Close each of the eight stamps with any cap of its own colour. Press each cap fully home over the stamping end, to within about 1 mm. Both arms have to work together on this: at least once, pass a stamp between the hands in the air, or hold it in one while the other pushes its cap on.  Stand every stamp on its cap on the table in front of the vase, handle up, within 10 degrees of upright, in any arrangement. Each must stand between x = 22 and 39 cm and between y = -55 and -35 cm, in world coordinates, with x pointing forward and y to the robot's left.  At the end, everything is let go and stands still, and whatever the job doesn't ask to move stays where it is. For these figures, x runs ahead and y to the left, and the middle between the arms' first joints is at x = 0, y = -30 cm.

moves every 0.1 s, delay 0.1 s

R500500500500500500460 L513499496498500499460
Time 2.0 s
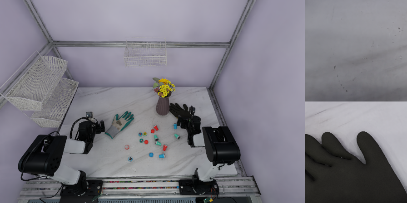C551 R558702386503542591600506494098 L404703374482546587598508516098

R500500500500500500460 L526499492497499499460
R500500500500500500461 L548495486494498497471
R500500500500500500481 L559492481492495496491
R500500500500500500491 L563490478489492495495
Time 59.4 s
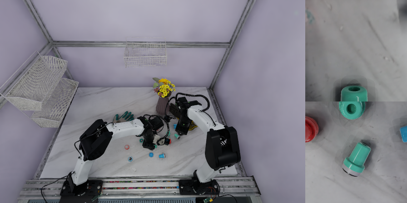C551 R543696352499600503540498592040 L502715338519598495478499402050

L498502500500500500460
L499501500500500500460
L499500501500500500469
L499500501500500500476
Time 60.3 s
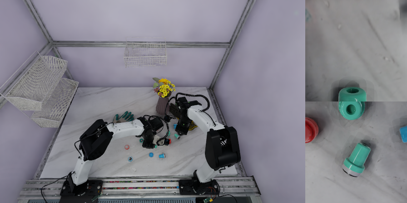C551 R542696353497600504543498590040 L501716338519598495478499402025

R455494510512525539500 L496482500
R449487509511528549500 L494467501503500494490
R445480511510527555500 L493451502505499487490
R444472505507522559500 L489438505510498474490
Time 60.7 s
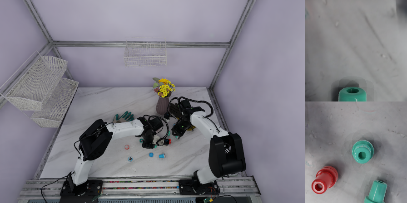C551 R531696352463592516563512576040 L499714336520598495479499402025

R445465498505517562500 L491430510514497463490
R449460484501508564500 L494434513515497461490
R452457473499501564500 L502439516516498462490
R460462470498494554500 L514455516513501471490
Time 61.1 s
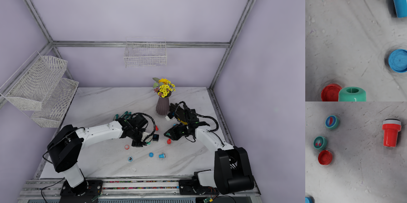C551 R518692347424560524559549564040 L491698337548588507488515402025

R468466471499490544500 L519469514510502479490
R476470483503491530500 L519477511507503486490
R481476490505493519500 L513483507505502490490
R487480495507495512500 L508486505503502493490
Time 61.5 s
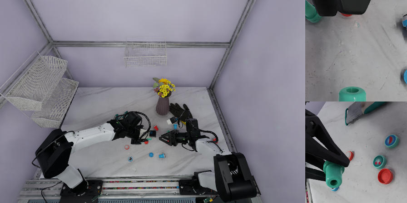C551 R511688340408533519537569562040 L494693340559580512490522403025

R492485497506496508500 L506488504503501495490
R496490496505497505500 L505488504503501495490
R497493495504497504500 L505489504503501496490
R497495495503498503500 L504490503502501496490
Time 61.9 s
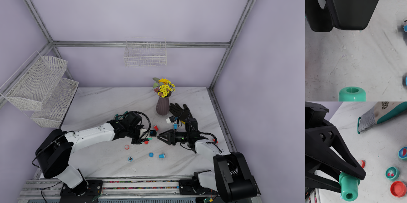C551 R509685341406529518534569565040 L495693340561579512490523403025

R498495495503498503500 L503491502502501497490
R498496495503498502500 L502492502
R499495497503498502500 L501493501
R499496498 L501494501
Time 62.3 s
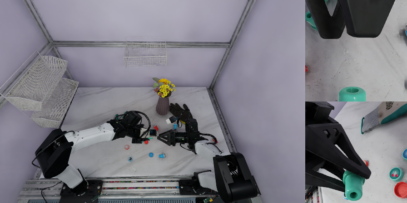C551 R509684339405526517531568566040 L496692341562577512490524403025

L501494501
L501496501
L500498501
hold
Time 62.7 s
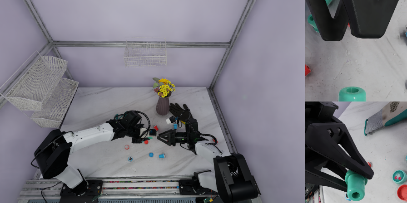C551 R509683339405525517530568567040 L496691341563577513490525404025

hold
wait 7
R490504502499501499500
R480506504499501498500
R475508508
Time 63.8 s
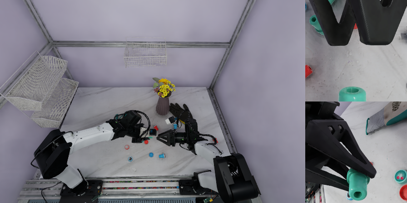C551 R506684337404526514528568568040 L496690341563577513490525404025

R477508514500504498500
R483506516501505498500
R487502516502506499500
R493499515503506500500
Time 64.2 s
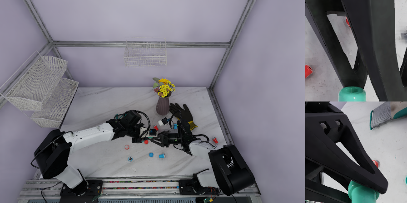C551 R499687337405528512529569566040 L496690341563577513490525404025

R497497514503505500500
R500498512503504500500
R500499510502503500500
R500500510502503500500
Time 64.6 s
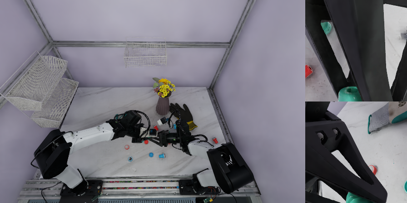C551 R498687339405528514530568567040 L496690341563577513490525404025

R500500510502503499500
R500499508502503499500
R500497507
R500497505501501500461
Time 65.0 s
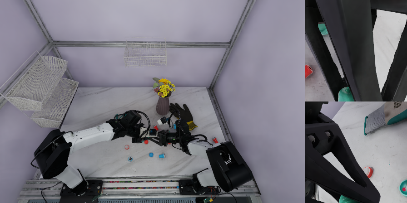C551 R498687340406529516532568566040 L496690341563577513490525404025

R499496504501500501461
R499498502501500501483
R499498501501500500485
R500498501501500500485
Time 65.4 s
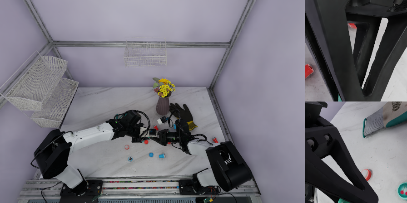C551 R498687341405528517532567567017 L496690341563577513490525404025

R500498501500500500485
L501501499500500500515
L501500499500500500515
L500500499500500500514
R500501498
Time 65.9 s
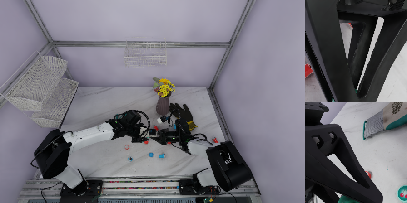C551 R498686342405528517532567567017 L496690341563577513490525404038

R507501496 L496496499
R512500495 L493492498
R521494499510498498490 L493493498
R526490501522495497490 L494497497
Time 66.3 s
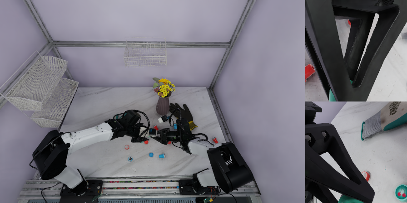C551 R500685342406528518533566567017 L495687341564575515490527404038

R523487510536493494490 L484507501497504513500
R516485516547490492490 L474514504496509524500
R508486516548488492490 L471526510496515538500
R505489515545488493490 L468546510495520551500
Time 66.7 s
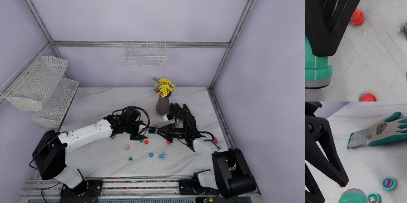C551 R507679348407525526533533588017 L494684344556582512481526405039

R504494512534490494490 L465559503494520555500
R503493510527492496490 L461560497494520554500
R502494504518494498490 L462548489494516542500
R501497500511495499490 L468535491496511531500
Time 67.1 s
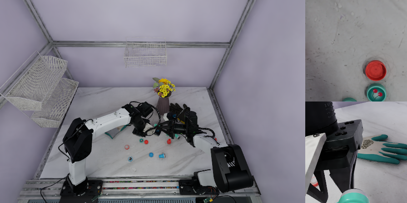C551 R508677353406522527529504596017 L490699348516599502457509410039

R500500497505496500490 L473523493497506521500
R500501497503497500490 L480516495498504514500
R500501498501497501490 L486512496498503510500
R500501498 L489512496498502508500
